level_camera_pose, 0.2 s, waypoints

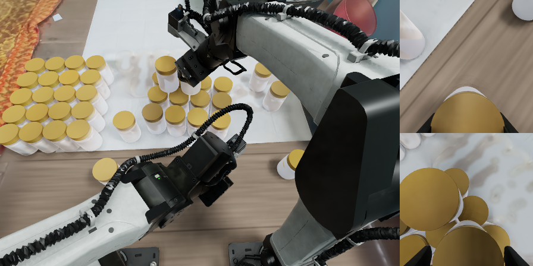R -14 385 386, -43 82 38, 65 -1 76, 72. L 50 480 141, 43 82 37, 65 0 -76, 54. Camera 550, 2 89 46, 100 -2 0
R497596347457582538565499576072 L513620285543582537565500424054

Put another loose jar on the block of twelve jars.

R499589341457582538565499576072 L513619285544582537565500424043
